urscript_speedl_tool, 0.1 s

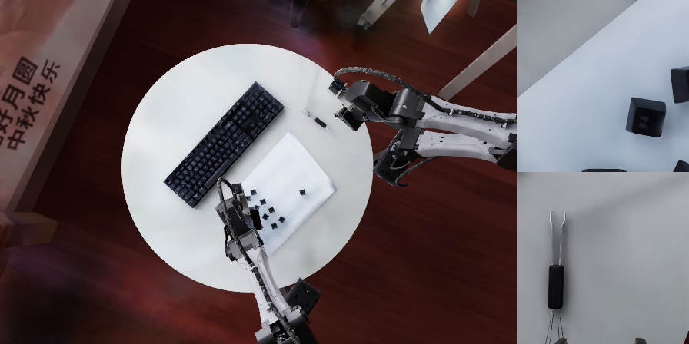R 250 944 292, -36 89 28, 62 0 78, 38. L -48 1014 -13, -4 94 34, 99 -2 17, 15. Camera 1031, 0 99 11, 100 0 0

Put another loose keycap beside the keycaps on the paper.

speedl(in_tool([0.000, 0.000, 0.000, 0.00, 0.00, 0.00]), a=5) # right
rq_move(151) # right
speedl(in_tool([-0.001, -0.003, -0.002, 0.00, 0.00, 0.00]), a=5) # left
rq_move(176) # left
